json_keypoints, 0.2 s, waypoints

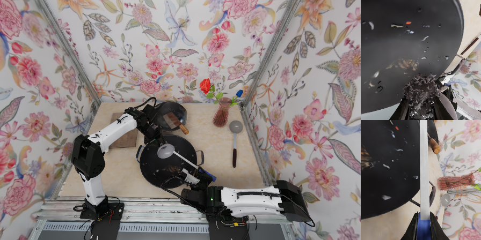R 170 -171 119, 92 4 -39, 37 -40 84, 18. L 296 25 156, -17 -55 -82, 32 -81 49, 30. Camera -124 -72 875, 64 0 -77, 1 -100 1
{"right": {"points": [59.1, -175.6, 165.0, 162.7, -163.2, 102.6, 176.7, -178.2, 134.5]}, "left": {"points": [315.5, 91.6, 253.4, 303.5, 4.6, 167.8, 287.5, 45.5, 143.3]}}

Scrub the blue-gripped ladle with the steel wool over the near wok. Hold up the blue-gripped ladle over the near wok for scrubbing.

{"right": {"points": [58.9, -178.8, 162.5, 166.0, -171.5, 108.1, 173.3, -179.3, 125.0]}, "left": {"points": [297.6, 106.5, 269.5, 279.6, 30.3, 177.9, 273.4, 46.5, 167.9]}}
